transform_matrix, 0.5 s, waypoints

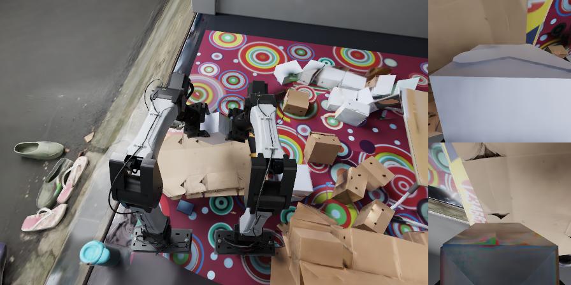R 361 -80 371, 24 44 -86, -97 3 -26, 69. L 355 -4 401, 20 -57 -80, 97 -3 26, 70. Camera -116 -26 1067, 52 0 -85, 2 -100 2
right matrix: 0.091 -0.966 0.241 0.361 -0.897 0.026 0.442 -0.080 -0.433 -0.257 -0.864 0.371; gripper: 0.069
left matrix: 0.172 0.965 0.196 0.355 0.820 -0.030 -0.572 -0.004 -0.546 0.259 -0.797 0.401; gripper: 0.070

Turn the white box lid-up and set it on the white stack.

right matrix: 0.331 -0.684 0.650 0.432 -0.897 -0.013 0.443 -0.081 -0.294 -0.729 -0.618 0.361; gripper: 0.066
left matrix: 0.417 0.685 0.597 0.407 0.822 -0.005 -0.569 -0.003 -0.387 0.728 -0.565 0.384; gripper: 0.067
